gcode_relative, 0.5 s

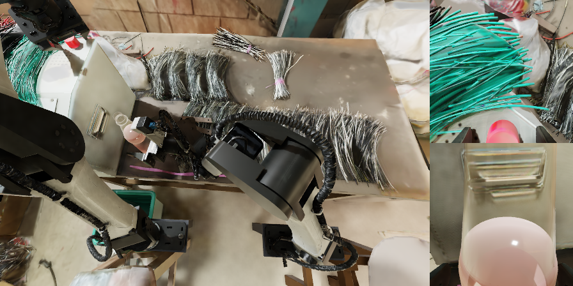R 255 262 89, 15 99 -6, 99 -15 -2, 94. L 434 385 264, 39 30 -87, 61 -79 0, 56. Camera 60 16 552, 37 4 -93, 4 -100 -3

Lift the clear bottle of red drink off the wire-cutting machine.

T1 G91 G1 X-0.5 Y0.3 Z-2.2 A-0.4 B0.3 C0.0 S52.2
T2 G91 G1 X-0.1 Y0.0 Z0.0 A0.2 B0.1 C0.2 S15.5
